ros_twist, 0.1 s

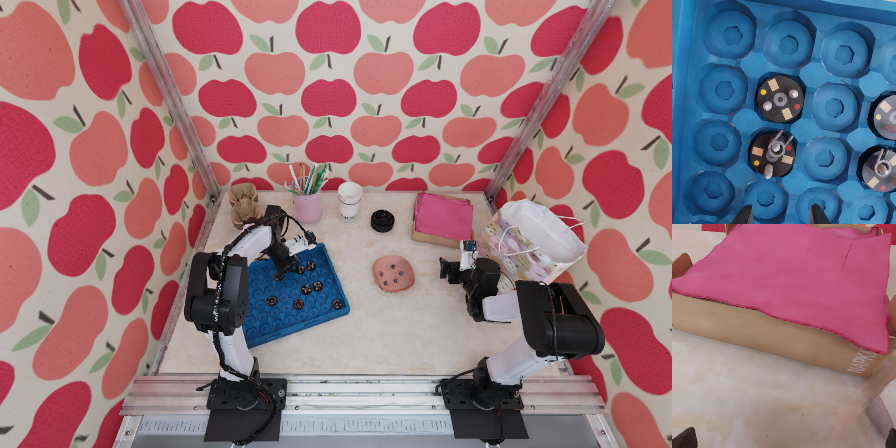R 381 -326 59, 90 -2 -43, 0 -100 6, 93. L 354 214 63, 13 -30 -95, -88 -47 3, 29. Camera -128 80 875, 63 0 -78, 0 -100 0

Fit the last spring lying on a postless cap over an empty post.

right_twist: {linear: {x: 0.000, y: 0.000, z: 0.000}, angular: {x: 0.00, y: 0.00, z: 0.00}}
right_gripper: {position: 0.093}
left_twist: {linear: {x: -0.040, y: 0.078, z: -0.014}, angular: {x: -0.01, y: 0.00, z: 0.45}}
left_gripper: {position: 0.029}
